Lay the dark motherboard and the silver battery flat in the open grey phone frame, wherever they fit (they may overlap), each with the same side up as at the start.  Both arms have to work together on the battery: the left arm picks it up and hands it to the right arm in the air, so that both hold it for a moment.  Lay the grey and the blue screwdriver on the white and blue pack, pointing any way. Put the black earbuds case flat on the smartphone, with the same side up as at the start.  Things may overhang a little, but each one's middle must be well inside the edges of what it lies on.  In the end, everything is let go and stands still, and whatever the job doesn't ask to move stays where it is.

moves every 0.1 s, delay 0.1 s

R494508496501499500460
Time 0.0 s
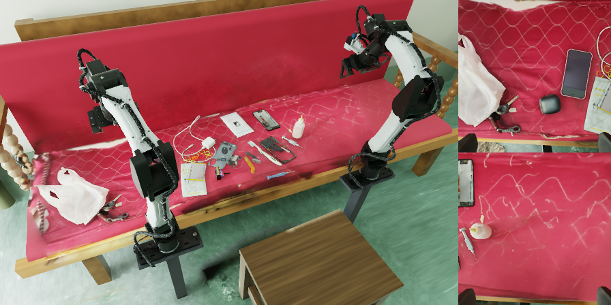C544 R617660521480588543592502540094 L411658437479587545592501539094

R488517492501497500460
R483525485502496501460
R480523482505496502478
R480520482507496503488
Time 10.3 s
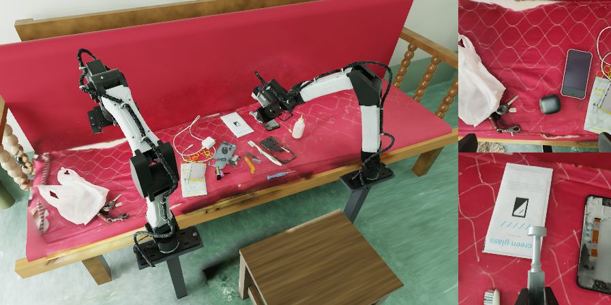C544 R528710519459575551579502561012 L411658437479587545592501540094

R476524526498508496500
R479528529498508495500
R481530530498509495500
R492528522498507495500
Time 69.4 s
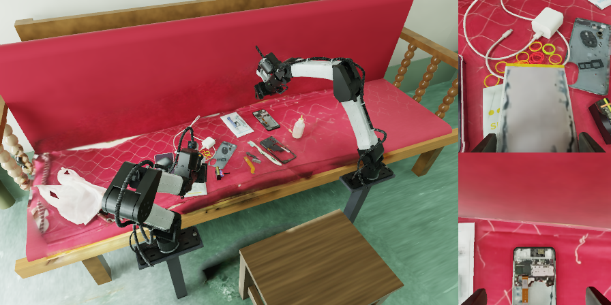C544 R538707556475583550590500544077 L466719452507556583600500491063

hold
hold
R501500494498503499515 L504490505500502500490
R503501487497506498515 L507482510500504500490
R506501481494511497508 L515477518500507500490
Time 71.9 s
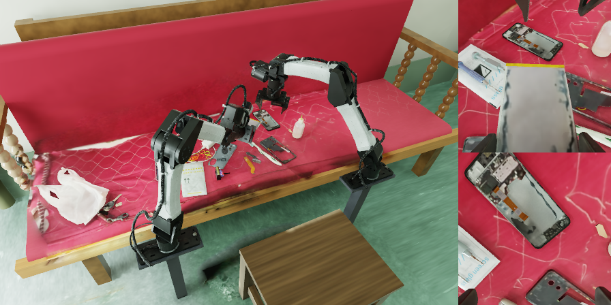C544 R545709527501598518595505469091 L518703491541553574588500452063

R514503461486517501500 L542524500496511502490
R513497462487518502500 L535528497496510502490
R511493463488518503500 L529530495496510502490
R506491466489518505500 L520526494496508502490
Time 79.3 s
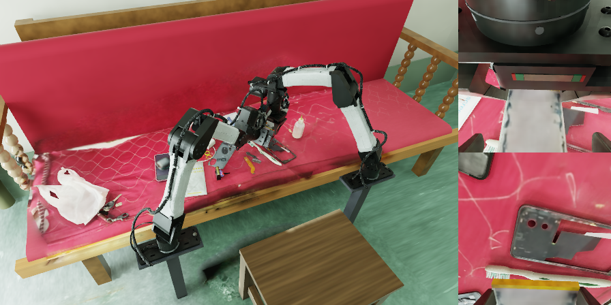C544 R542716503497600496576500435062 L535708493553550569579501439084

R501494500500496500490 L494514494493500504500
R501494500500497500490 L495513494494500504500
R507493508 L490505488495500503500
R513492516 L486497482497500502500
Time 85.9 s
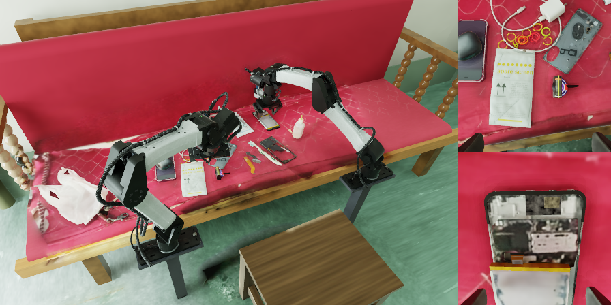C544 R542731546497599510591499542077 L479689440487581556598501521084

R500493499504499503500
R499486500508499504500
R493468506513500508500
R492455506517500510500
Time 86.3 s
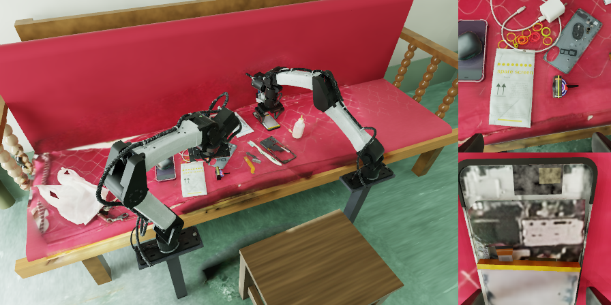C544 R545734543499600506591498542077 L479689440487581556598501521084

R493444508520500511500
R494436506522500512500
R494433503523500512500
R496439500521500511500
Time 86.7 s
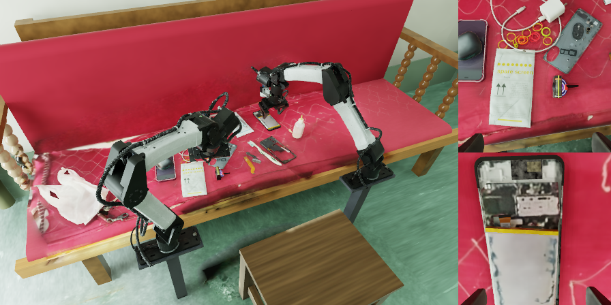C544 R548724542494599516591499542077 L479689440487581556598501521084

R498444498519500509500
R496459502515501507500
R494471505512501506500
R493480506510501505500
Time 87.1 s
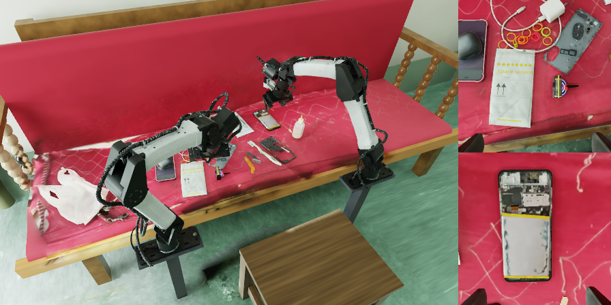C544 R549713540488596526590499543077 L479689440487581556598501521084

R494483504508501504500
R494481504508501504500
R493480505508501504500
R494482504507501504500
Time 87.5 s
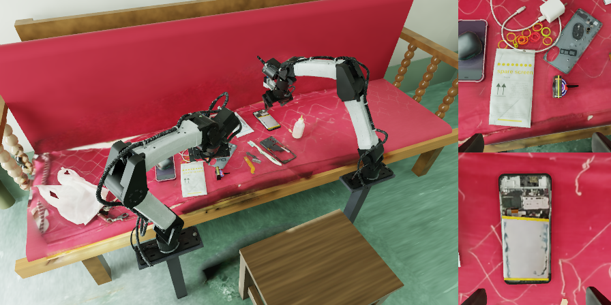C544 R549712540488595528590499543077 L479689440487581557598501521084

R496486503505501503500
R498494502503501502500
R500500501
R501503500
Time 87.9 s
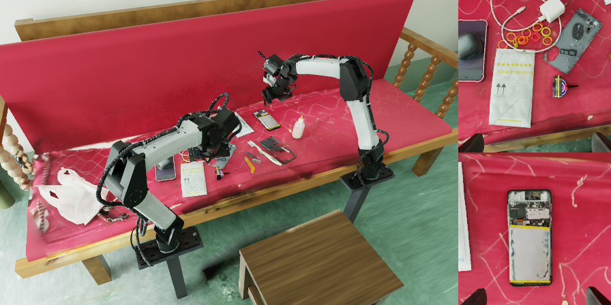C544 R547707541485593534590499543077 L479689440487581557598501521084

R500502500
hold
hold
hold
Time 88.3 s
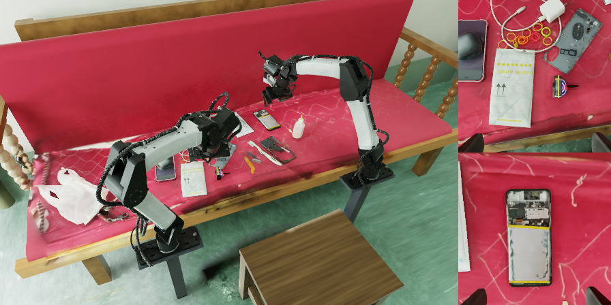C544 R547708541485593534590499543077 L479689440487581557598501521084

hold
hold
hold
hold
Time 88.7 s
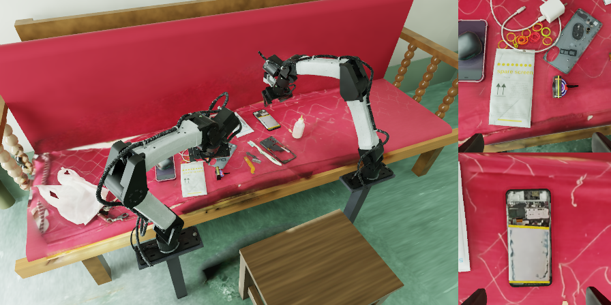C544 R547708541485593534590499543077 L479689440487581557598501521084

hold
hold
hold
hold
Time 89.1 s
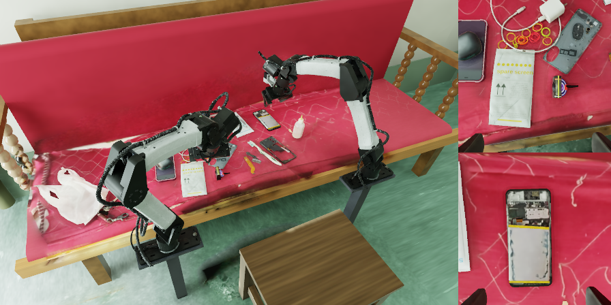C544 R547708541485593534590499543077 L479689440487581557598501521084

done
